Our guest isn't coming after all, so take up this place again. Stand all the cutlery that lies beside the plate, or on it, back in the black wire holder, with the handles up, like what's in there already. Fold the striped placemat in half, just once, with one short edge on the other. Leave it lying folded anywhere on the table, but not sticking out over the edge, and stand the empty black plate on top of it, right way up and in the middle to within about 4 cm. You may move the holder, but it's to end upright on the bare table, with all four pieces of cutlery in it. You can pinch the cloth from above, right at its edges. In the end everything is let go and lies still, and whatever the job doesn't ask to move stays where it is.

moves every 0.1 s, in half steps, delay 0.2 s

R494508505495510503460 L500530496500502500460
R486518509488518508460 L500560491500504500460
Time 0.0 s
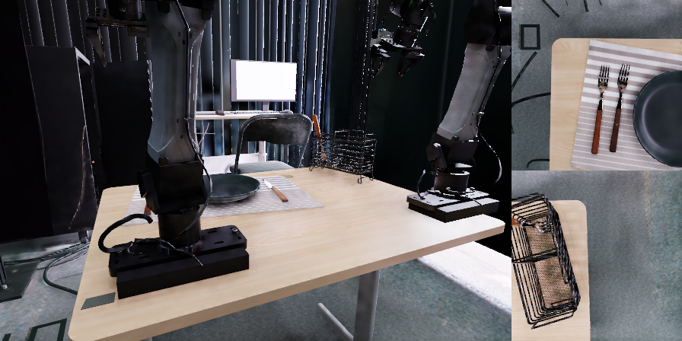C514 R596485482482587545593499538095 L431484414481586547592499539095

R481524511485524510460 L500576487503506501462
R481526511483530510481 L500570487508506503482
R482524509484534508490 L502560490512508506491
R484524508486536507500 L503560492512510506500
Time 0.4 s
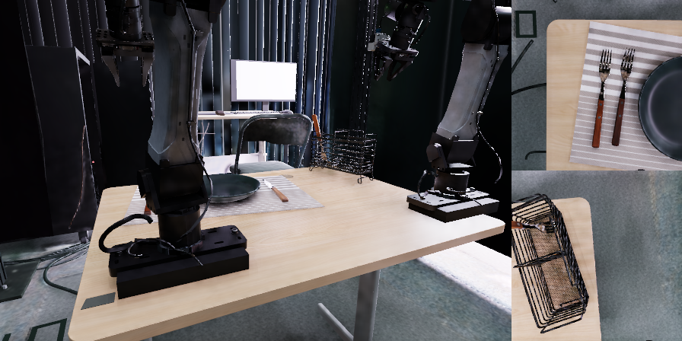C514 R593488483482590541595505530037 L431498410484589543592498539038

R484524508485538505500 L504564494512510506500
R485526505486540502500 L505568496513510505500
R485526505486540502500 L505568496513510505500
R484528503487540500500 L505566496513510505500
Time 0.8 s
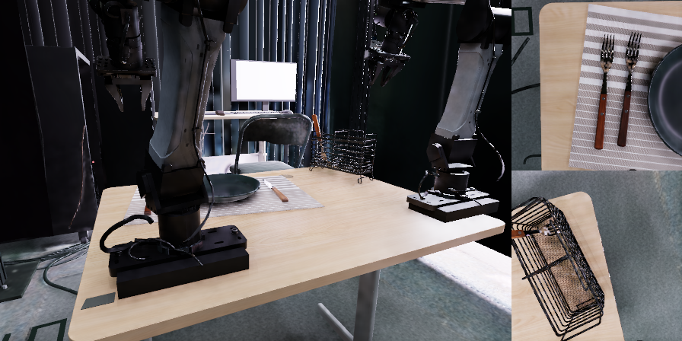C514 R590493484486592536599510514037 L433511406484588545593498536038

R486530504487540500500 L504566498514510507500
R486532502486540498500 L504566498514510507500
R486534502484540499500 L505568497514508507500
R485536501484540499500 L505566497515508508500
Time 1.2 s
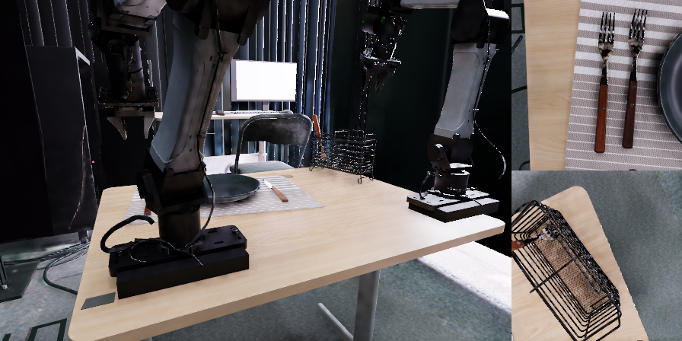C514 R586497485491594532599511497037 L435525403485587547594498533038

R485536501482540500500 L507566497517510508500
R484536499482540500500 L506566499515508508500
R484536499482540500500 L504568503515508508500
R481532498485538501500 L503566507514508507500
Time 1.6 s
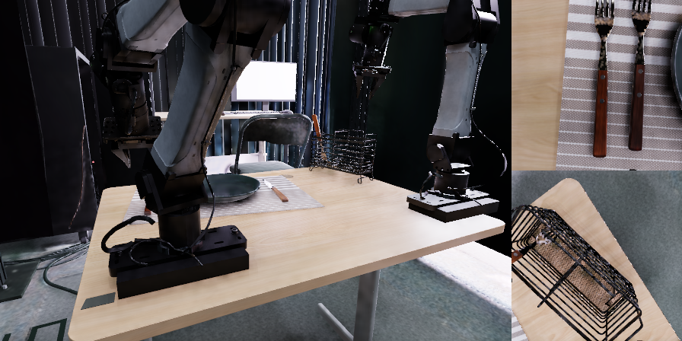C514 R582503486495597524597511479037 L437539400485586549595499531038

R479532499485544501500 L498538510514506507500
R475534499484548503500 L493508514512504507500
R471536500482552504500 L491488518512504507500
R469534499483556506500 L493488514509504505500
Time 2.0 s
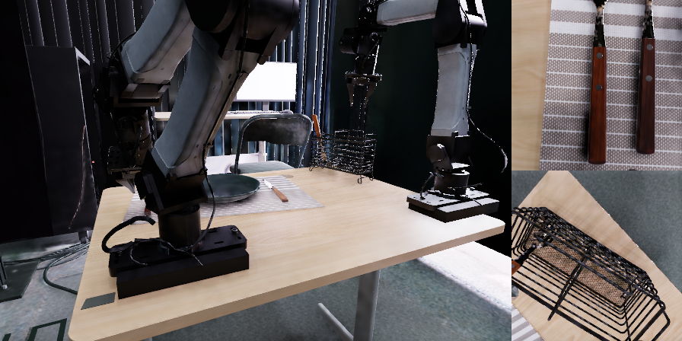C514 R578509486498599517591509460037 L438549399485584551596500529038

R465532501483556506500 L500492509507504501500
R466530498484554508500 L503494507
R475520499487542506500 L503496505
R483518497490532502500 L504498503
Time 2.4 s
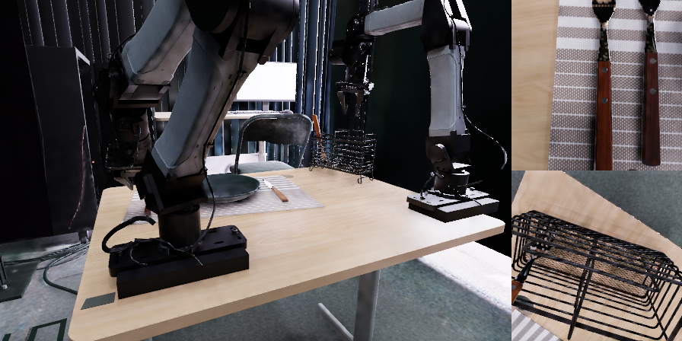C514 R572516487499600509578506438037 L437548400483582554596501528038

R488516497491524500500
R488518497490518498500
R489520496490516498500
R492516497490514498500
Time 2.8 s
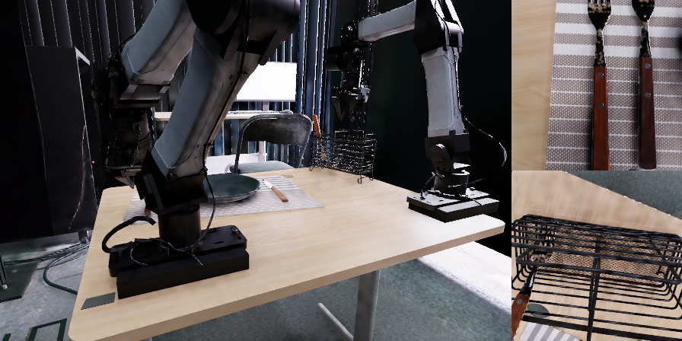C514 R570520487499600505569504427037 L437547401484581556596500527038

R492514497492512497500
R493514494492510497500
R493514494492508497500
R495508494492506497500
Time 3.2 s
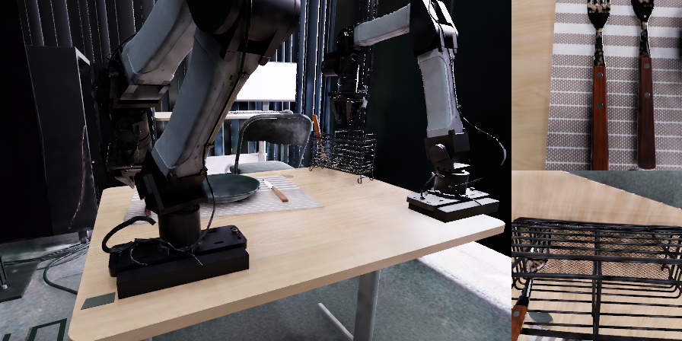C514 R569523487499600501564501423037 L437547401484582556596500527038

R499504494494504496500
R499500494495502498500
R501498493
R501496493
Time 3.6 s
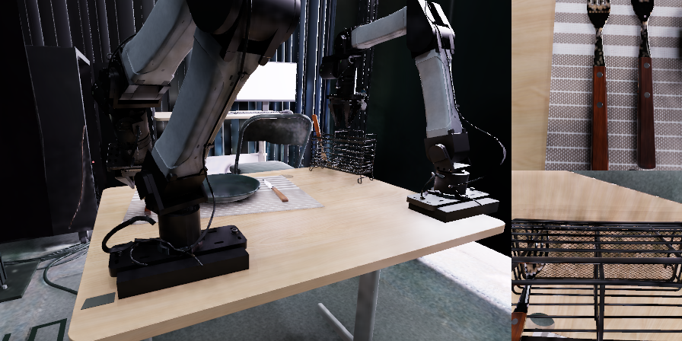C514 R569524487499600500562500422037 L437548401484582556596500527038

R501496493
R501498493
R503500492
R503502492
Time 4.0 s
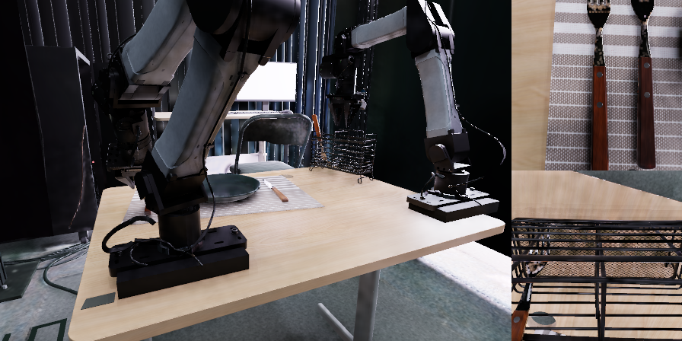C514 R568523487499600500562501422037 L437548401484582556596500527038

R503502496
hold
hold
hold
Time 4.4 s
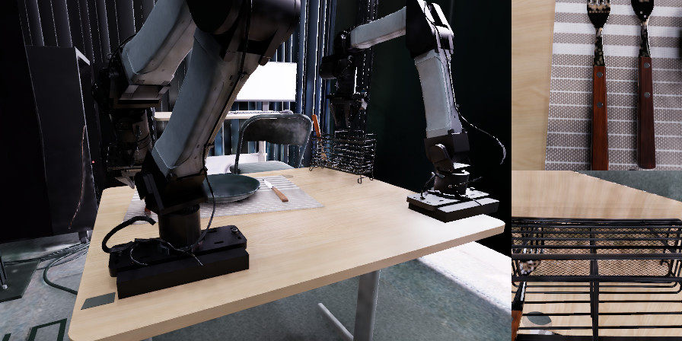C514 R569524487500600498562498422037 L437548401484582556596500527038

hold
R500506500 L500506500
R500512500 L502512499
R500514500 L502514499
R500520500 L499514503
R500524500 L496510506
R500524500 L497510508
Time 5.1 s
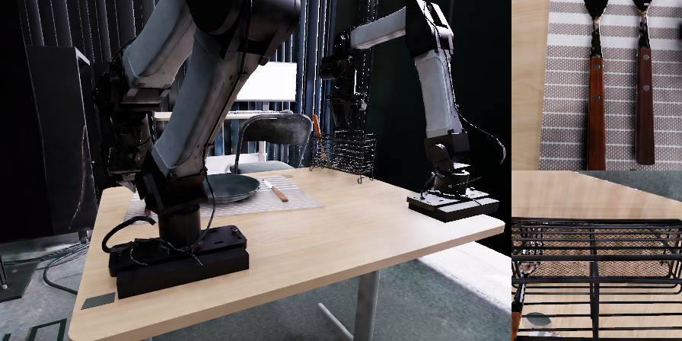C514 R569524487500600498562498422037 L438550400485582555596499527038

R498524501 L497510508
R498524501 L496512506
R498522501 L494510507
R501522502 L494512507
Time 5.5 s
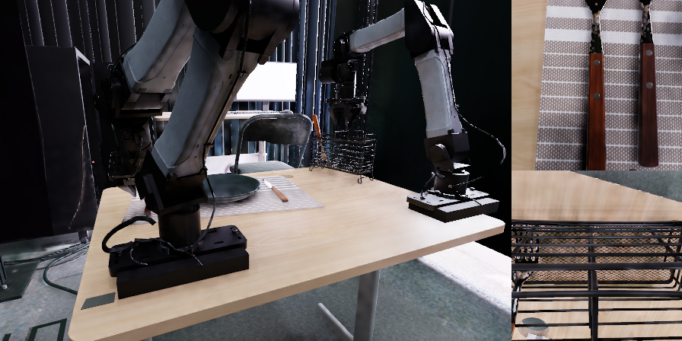C514 R569528486500600497562498422037 L438552400485582555596499527038

R501522502 L494512507
R501522502 L494512507
R501520502 L494512507
R501520502 L494512507
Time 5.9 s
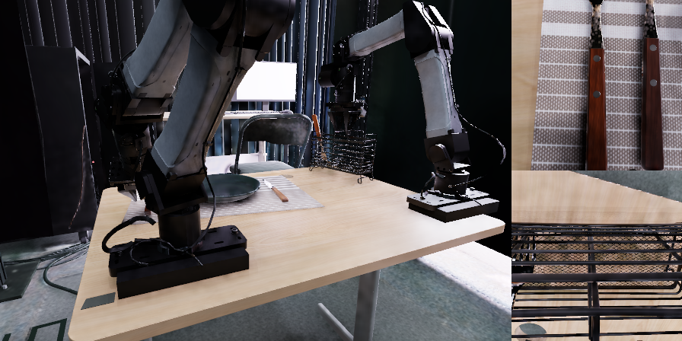C514 R569530486501600497562497422037 L438555399485582555596499527038

R501520502 L494510507
R500520500 L495510509
R501520502 L495510509
R500522500 L494510507
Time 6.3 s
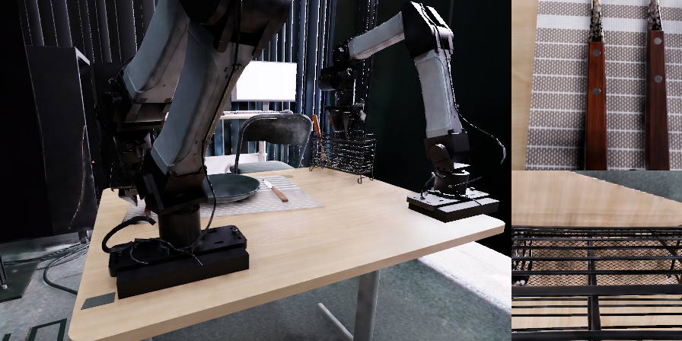C514 R569533486500600497562497422037 L438557399485582555596499527038

R500516500 L494512507
R500510500 L495512509
R500506500 L495512509
R502506499 L495512509
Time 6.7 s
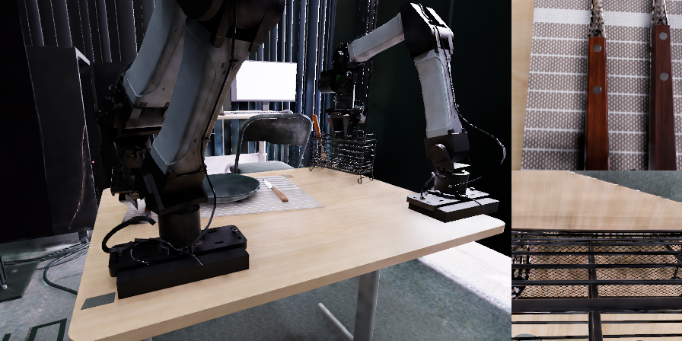C514 R568535487500600497562498422037 L438560399485583554596499528038

R504506498 L495512509
R503506496 L495512509
R502504499 L495512509
L496516506
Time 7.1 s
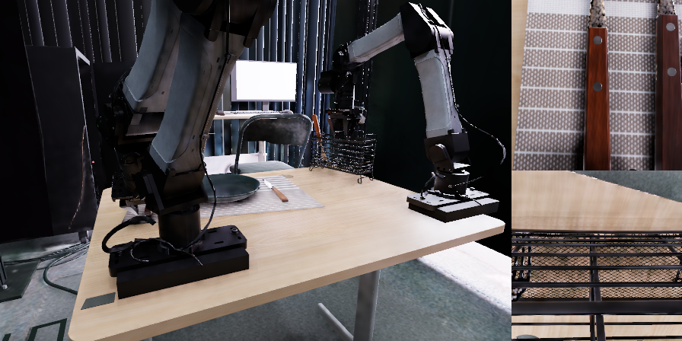C514 R569536486500600497562497422037 L438562400485582555596500528038

R501496502 L501520502
R500496500 L505524497
R502496499 L509528496
R502494499 L512530492493498494500
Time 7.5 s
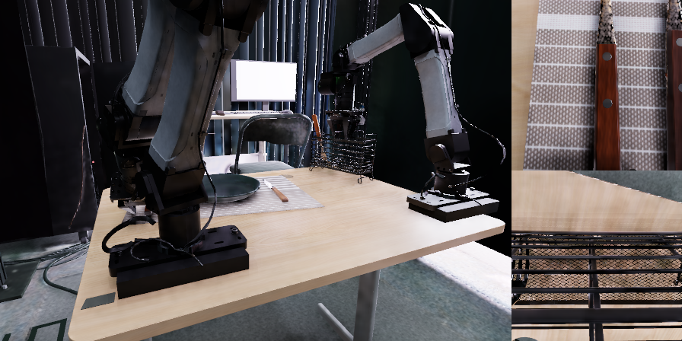C514 R569536486500600497562498422037 L436562402482579558596502528038

R502494499 L515536489492498493500
R502494499 L516542483489498492500
R500496500 L521544479489498490500
R500500500 L500500500500500500500
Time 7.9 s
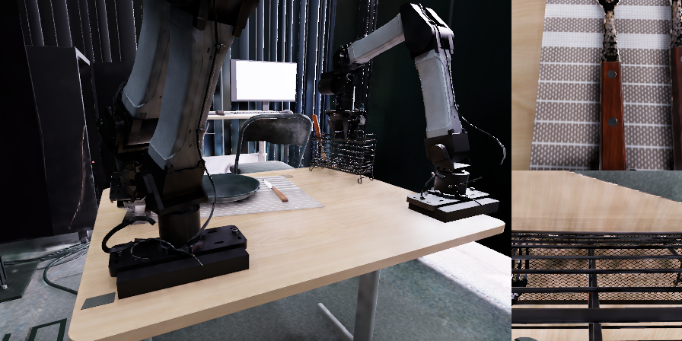C514 R569536486500600498562498422037 L434562404480576562596503527038

R500500500 L500500500500500500500
L505506496
L505510496
R500500500500500500486 L505508496496500497490
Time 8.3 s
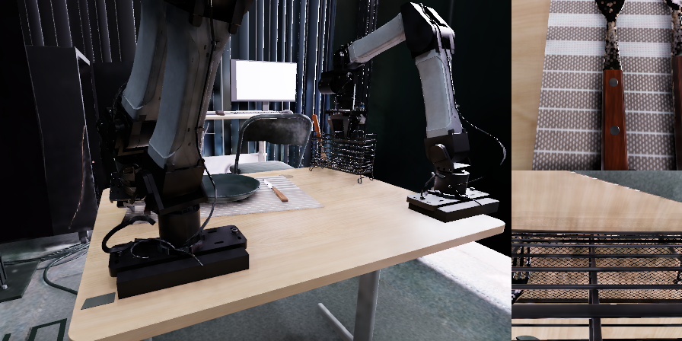C514 R569536486500600498562499422037 L434562405480575563596504527038

R500500500500500500486 L505506496496500497490
R500500500500500500470 L504506494495500498466
R500500500500500500477 L504506494495500498471
R500500500500500500493 L504508494494500496486
